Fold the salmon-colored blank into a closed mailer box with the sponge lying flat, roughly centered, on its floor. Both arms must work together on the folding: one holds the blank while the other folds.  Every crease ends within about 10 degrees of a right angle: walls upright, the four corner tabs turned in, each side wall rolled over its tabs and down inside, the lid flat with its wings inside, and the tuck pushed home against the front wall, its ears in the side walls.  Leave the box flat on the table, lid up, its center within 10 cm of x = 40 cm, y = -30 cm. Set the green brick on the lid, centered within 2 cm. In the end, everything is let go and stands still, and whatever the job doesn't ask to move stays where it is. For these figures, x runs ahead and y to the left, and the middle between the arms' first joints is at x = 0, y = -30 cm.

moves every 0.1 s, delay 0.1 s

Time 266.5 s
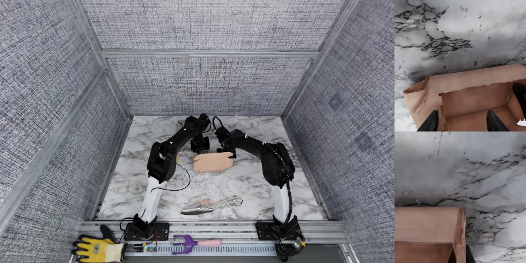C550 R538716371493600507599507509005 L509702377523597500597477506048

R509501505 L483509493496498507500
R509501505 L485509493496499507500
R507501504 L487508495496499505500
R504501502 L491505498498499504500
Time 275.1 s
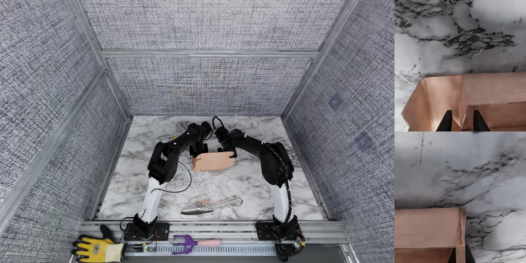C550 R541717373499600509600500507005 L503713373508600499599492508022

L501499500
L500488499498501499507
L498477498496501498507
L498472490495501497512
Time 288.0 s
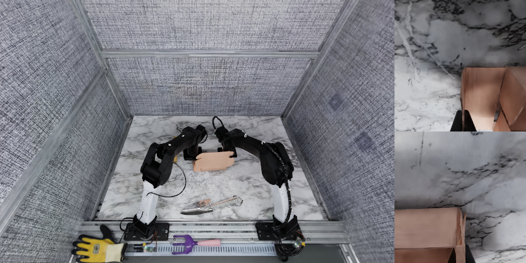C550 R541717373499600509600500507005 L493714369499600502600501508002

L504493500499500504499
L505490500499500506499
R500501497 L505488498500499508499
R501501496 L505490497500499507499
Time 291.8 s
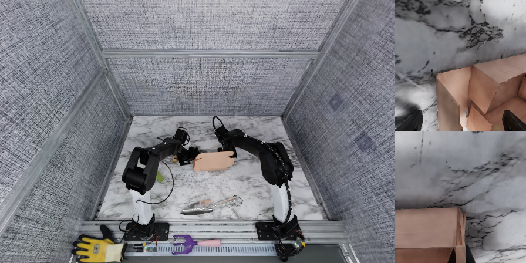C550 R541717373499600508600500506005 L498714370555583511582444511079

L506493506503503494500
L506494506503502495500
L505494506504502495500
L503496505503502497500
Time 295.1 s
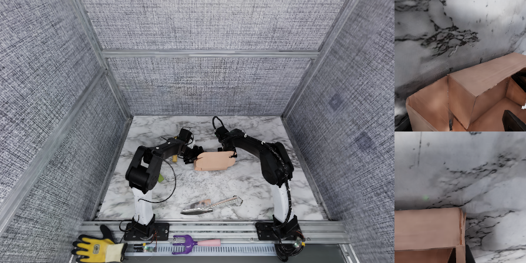C550 R541717373500600509600500506005 L505713372560579512579439507079

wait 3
L501499500
L504497500
L506494501
L509492501
L510490501500500501500
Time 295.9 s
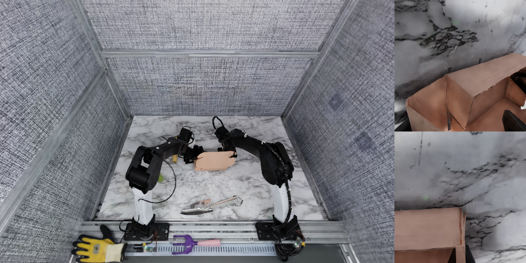C550 R541717373500600509600500506005 L506711372560579512579439507079

L509490501
L506494500
L503498499
hold
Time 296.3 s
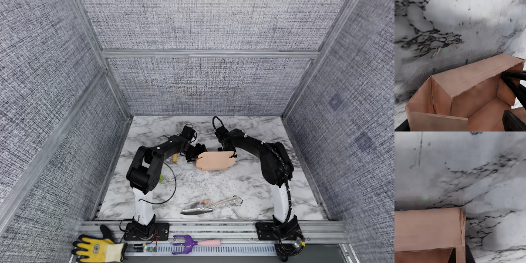C550 R541717373500600509600500506005 L508709373559580512580440507079

hold
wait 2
L503499499500500503496
L505497500500500505500
L507495500499500507494
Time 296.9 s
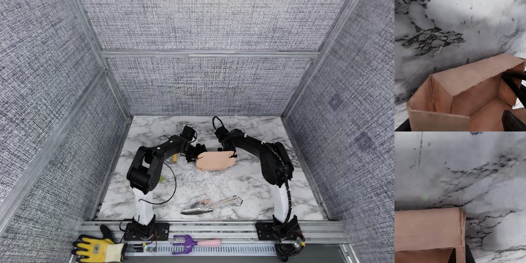C550 R541717373500600509600500506005 L509709372557581512581442507076

L507495501499500509500
L506497500499500508500
L505499499499500508500
L502501499499499505500
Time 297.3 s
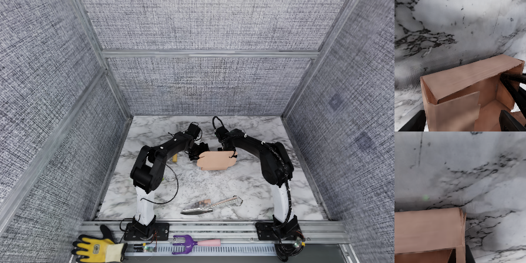C550 R541717373500600509600500506005 L511707373551586511586449506073

L501501499499499503500
hold
hold
hold
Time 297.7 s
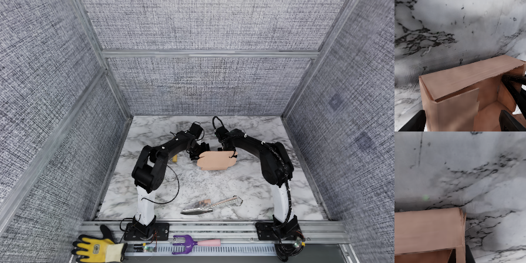C550 R541717373500600509600500506005 L512707373548587511587451507073

hold
L497505502499501504500
L494509505498501508500
L493514506497501510500
L492516505497502510500
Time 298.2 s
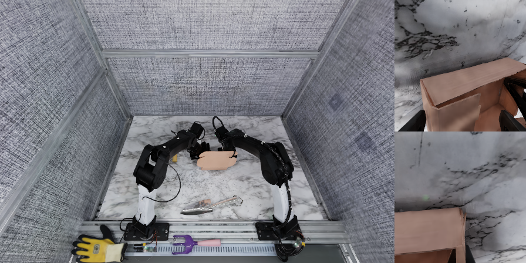C550 R541717373500600509600500506005 L512708375545589510589455509073

L492515502497503509500
L493513501498503507500
L494510501498503505500
L495510501498503504500
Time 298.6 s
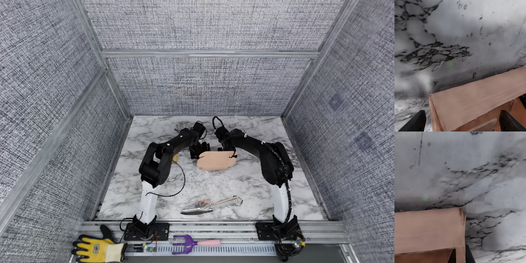C550 R541717373500600509600500506005 L511713376539592507592461509073

L495510502498503503500
L495508501499502503500
L495506501
L495503502
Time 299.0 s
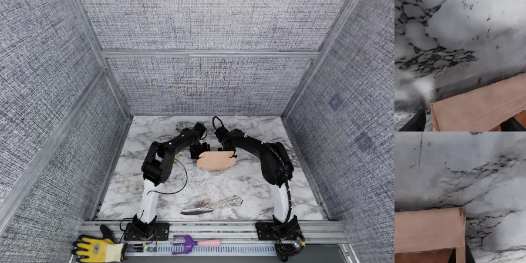C550 R541717373499600509600500506005 L511715376537593505592463509073

L495502503
L495502503
L495502502
L496502501
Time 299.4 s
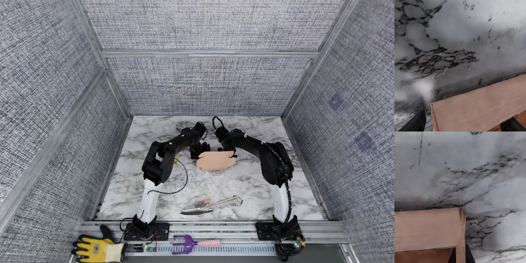C550 R541717373499600509600500506005 L511715377537593504592463509073

L496502501
L497501501
L497502500
L498501500
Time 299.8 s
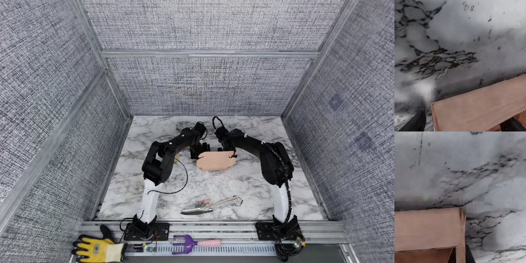C550 R541717373499600509600500506005 L510715377536593505593464507073

hold
hold
L499500502
L499500505
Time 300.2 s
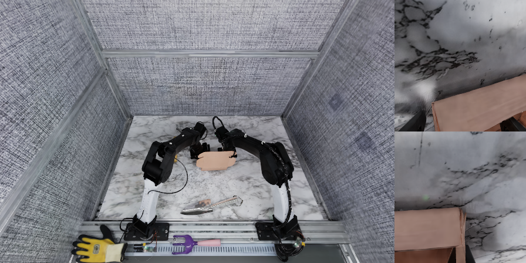C550 R541717373499600509600500506005 L510715377536593504593464507073

L499499508
L498499509
L497498507
L497498505
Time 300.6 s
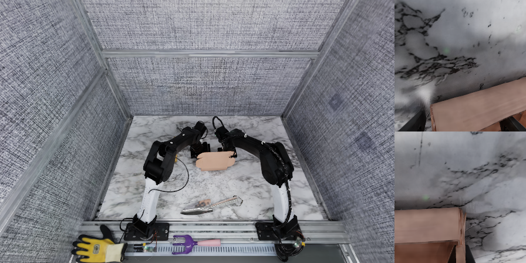C550 R541717373499600509600500506005 L510716378535593504593464507073

L498498503
L499498502
L499499502
L499499502
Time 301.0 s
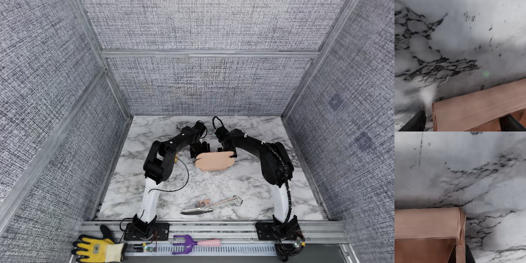C550 R541717373499600509600500506005 L510715379535593504593464507073

L499499502
L500499502
L500499502
hold
hold
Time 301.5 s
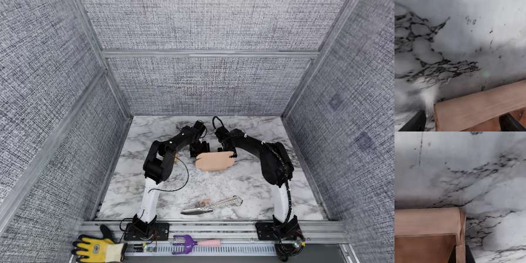C550 R541717373499600509600500506005 L510715379536593505593464507073

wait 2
L501499495
L502499491
L502494490
L502488490
L502479495
L502473497
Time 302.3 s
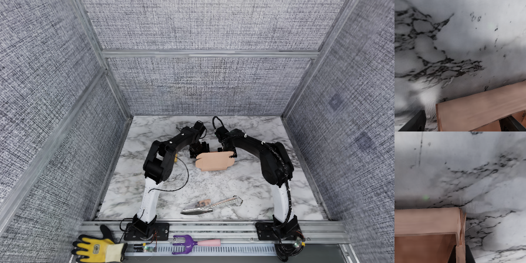C550 R541717373499600509600500506005 L509716378535594503593465508073

L503473498
L504476498
L502483495
L502484495
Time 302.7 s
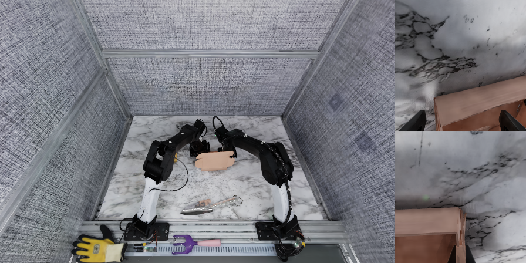C550 R541717373499600509600500506005 L509713379535594503593465508073

L503484496
L503484497
L503484498
L502487499
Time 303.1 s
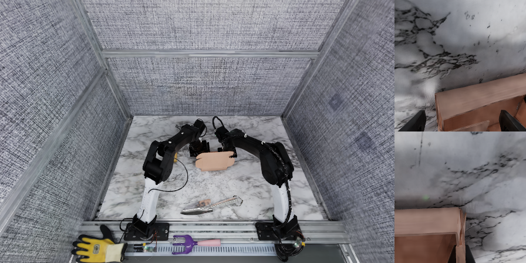C550 R541717373499600509600500506005 L509711378535594504593465508073

L501494499
hold
L501503499
L500503499
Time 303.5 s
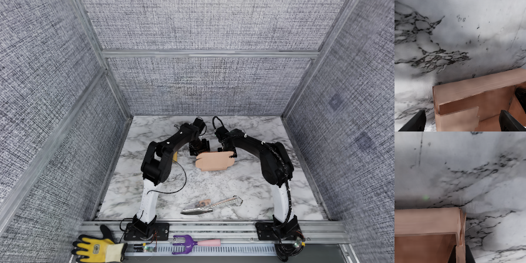C550 R541717373499600509600500506005 L509708378536593505593464508073

L500503499
L500503499
L500503499
L500503499
L500503499
L500503499
L500503499
L500503509
L499503518
L499505525
L497510526
L493519518
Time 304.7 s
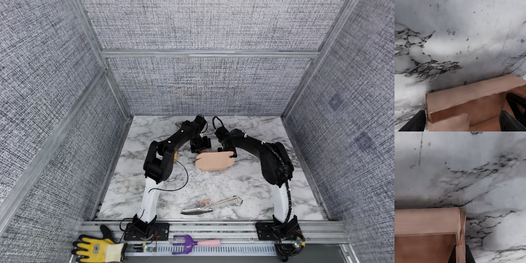C550 R541717373499600509600500506005 L511707384537593506592462507073

L492523511
L493522505
L496520503
L496520503
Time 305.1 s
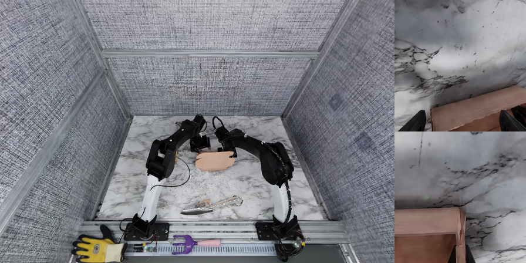C550 R541717373499600509600500506005 L510710386536593505593463508073

L496520502
L497517501
L497514499
L498512497
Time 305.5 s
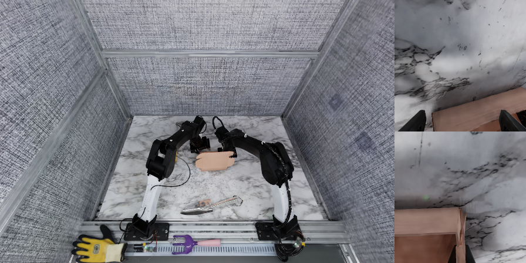C550 R541717373499600509600500506005 L510713385536593504593464508073

L498509495
L500504498
hold
L499497502
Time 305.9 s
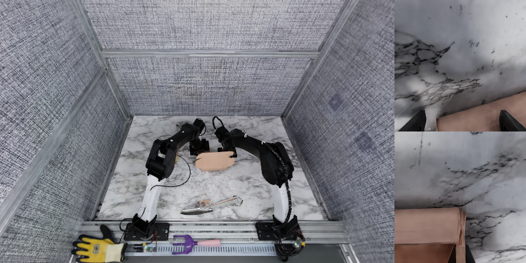C550 R541717373499600509600500506005 L509716384535594503593465509073

L499497502
L499497502
L499497502
L499498502
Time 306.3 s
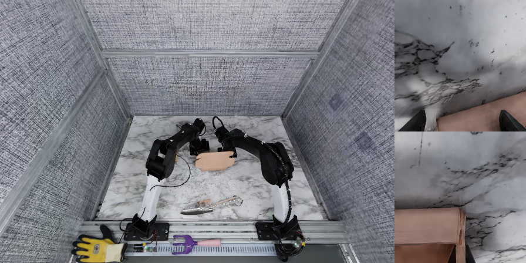C550 R541717373499600509600500506005 L509716384536593503593464509073

L500498501
L500498501
L500498501
L500498501
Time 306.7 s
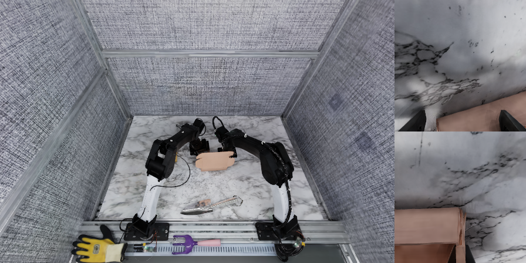C550 R541717373499600509600500506005 L509716384536593504593464508073

L500498500
L500498500
hold
hold
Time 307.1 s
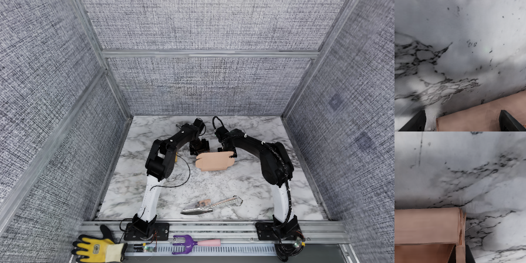C550 R541717373499600509600500506005 L509716384536593504593464508073

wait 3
L499499504
L499497508
L499489508499500501500
L499482507498501502500
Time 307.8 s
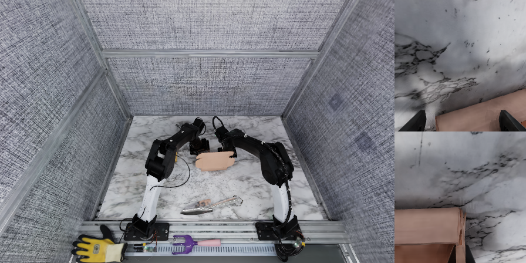C550 R541717373499600509600500506005 L510713385537593506593463507073

L493483496495501506492
L487488485492501511492
L484500477490500514484
L485504476491500514488
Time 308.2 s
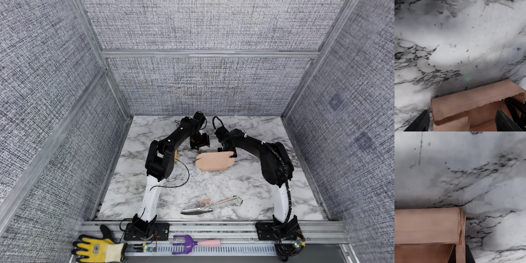C550 R541717373499600509600500506005 L508704385533594505594467506060

L487506478492500512494
L491504481494500510500
L493502486496500507500
L493501488497500506494
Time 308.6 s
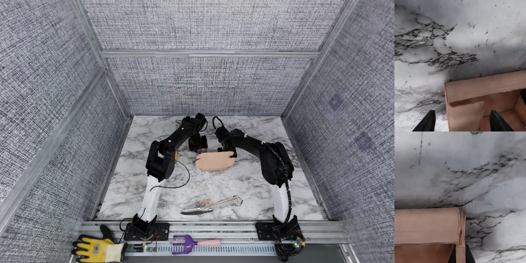C550 R541717373499600509600500506005 L506705380525597500597475507054

L494501487497499506494
L494501486496499507500
L495502485496500507500
L495502487496499506500
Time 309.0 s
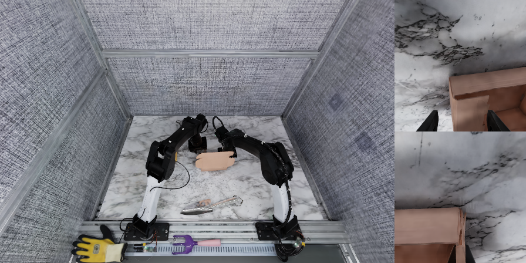C550 R541717373499600509600500506005 L505705378521598498598479506048

L495502490497499504500
L495502493497498504500
L496501494498498503500
L497501495498498503500
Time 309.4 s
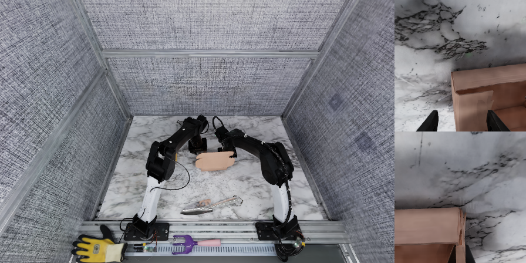C550 R541717373499600509600500506005 L505705377519598498598481506048

L497501495498498503500
L498501495498499502500
L499501497
hold
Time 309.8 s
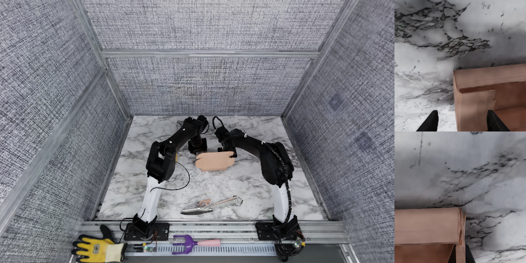C550 R541717373499600509600500506005 L504705376518598497598482507048

hold
hold
hold
hold
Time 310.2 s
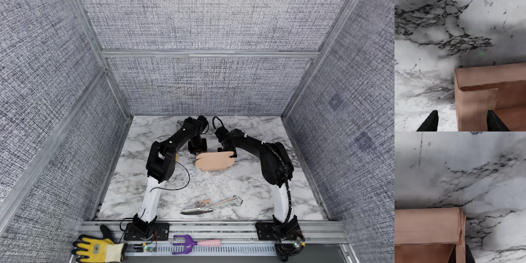C550 R541717373499600509600500506005 L504705376517598496598483507048

L501507499500499501500
L501513497500499503500
L501517497499499506494
L502519498500499508494
L501519501500499509491
L500523502499499511494
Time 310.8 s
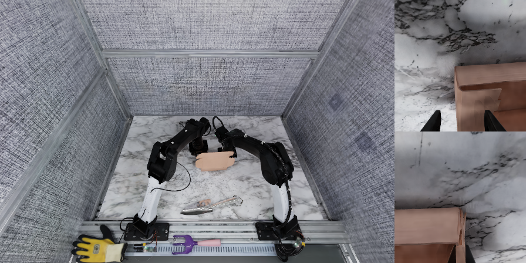C550 R541717373499600509600500506005 L505707374512599497599488507040

L499524503498499510488
L498525502497499510491
L496524500496499508487
L496522500497499507492
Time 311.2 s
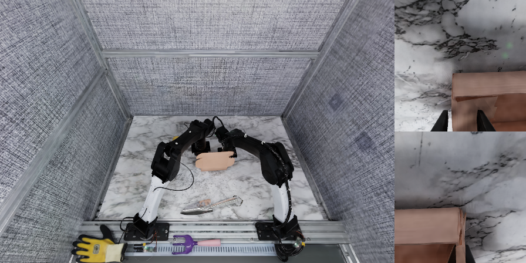C550 R541717373499600509600500506005 L506710375506600498600494507025

L496522499497499506491
L496522499497500506494
L496523499497500505494
L497524499497500504500
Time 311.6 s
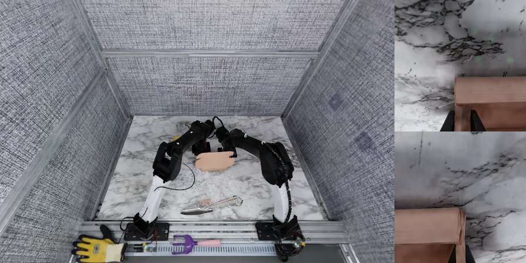C550 R541717373499600508600500506005 L505712375503600498600497508015

L498522499497500503500
L498521499497500503500
L497521498497500503500
L497521498496500503500
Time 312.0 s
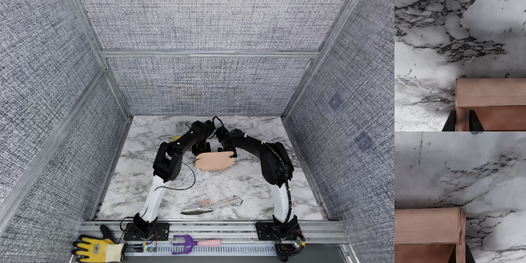C550 R541717373499600508600500506005 L505712375503600498600498508014

L497521498496500503500
L497520498496500503500
L498517499497500503500
L498510500
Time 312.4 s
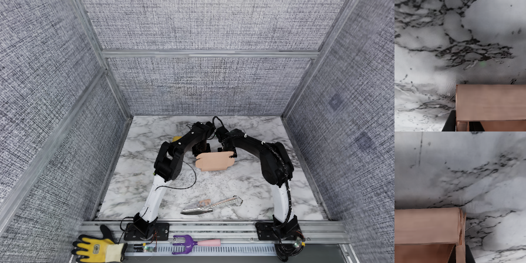C550 R541717373499600508600500506005 L505717374500600495600500508013

L499502501
L500498501
L500498501
L500498501
L500498501
L500498501
L500498500
L500498501
L500498501
L500498500
L500498501501500500495
L500498501501500500495
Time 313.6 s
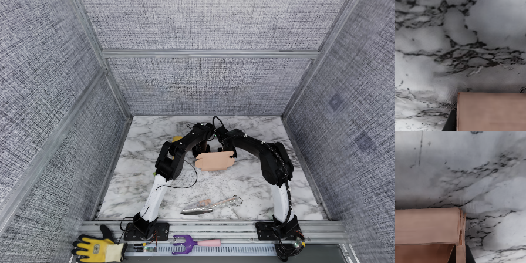C550 R541717373499600508600500506005 L505718374499600495600501508010

L500497500
L502498500
L502498500
L502498500
L501498500
L501498499
L501498499
L501498499
L501498499
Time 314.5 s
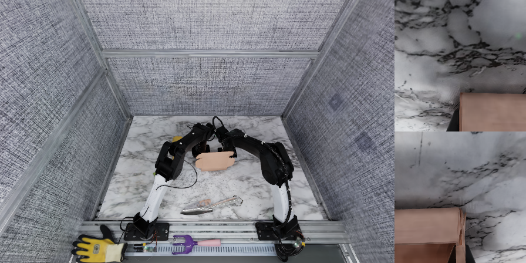C550 R541717373499600508600500506005 L504718374499600495600502508007

L501498499
L501498499
L501498499
L501498500
L500498500
hold
L501498501
L501498501
L501498501
L501498501
L501498501
L501498501500500499517
L501498501500500499517
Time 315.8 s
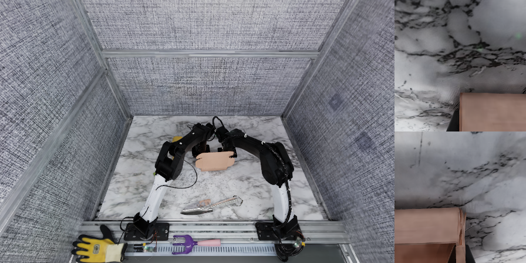C550 R541717373499600508600500506005 L504718374499600495600502508014

L500499501500500500510
hold
hold
hold
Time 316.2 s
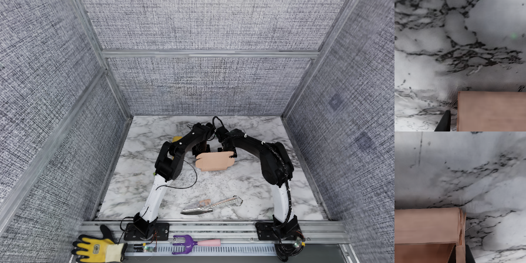C550 R541717373499600508600500506005 L505717375500600496600501508024

L498488499500500497500
L497476499500500494500
L494460499506499492500
L491449499512500492500
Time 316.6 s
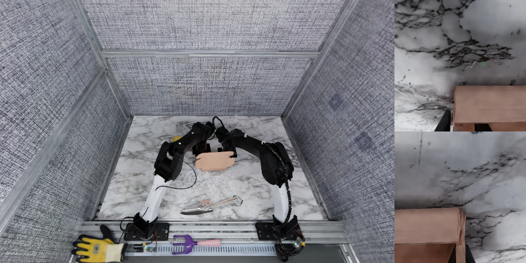C550 R541717373499600508600500506005 L506712375504600498600496508024

L486454500510491494500
L486465505506484496500
L487479508502477498500
L486486507499473500500
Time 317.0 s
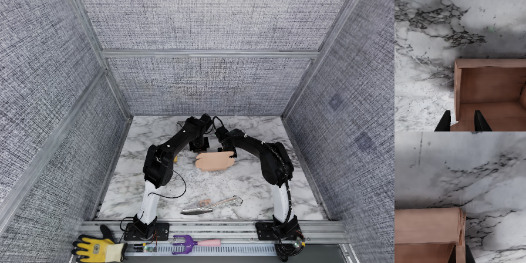C550 R541717373499600508600500506005 L504695374511599509598487517024

L487482503498471500505
L487476502499471500505
L487474499499470500506
L486474497499470500500
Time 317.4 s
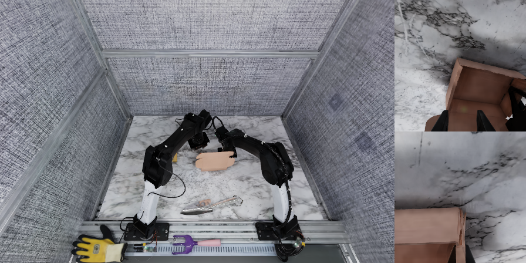C550 R541717373499600508600500506005 L503688375511599511590485541030

L487473494499469500506
L489472493499470500500
L491473490499470501506
L492475487499470501500
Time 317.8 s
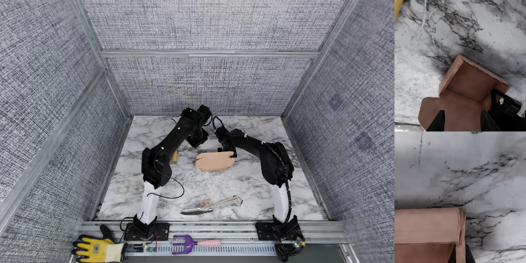C550 R541717373499600508600500506005 L502678374510598515574482565037

L495482480498470501505
L497486475498470501500
L498492474498472501506
L497497476499474502500
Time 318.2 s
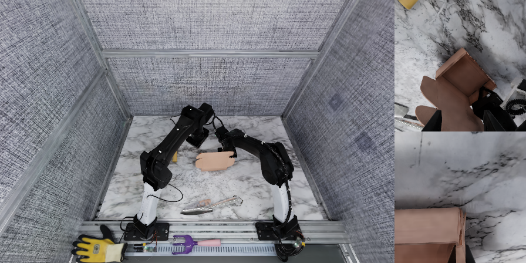C550 R541717373499600508600500506005 L503670368508598518554481582043

L496504480498477502500
L495508489498483503500
L496509493499486503500
L496509494499488503500
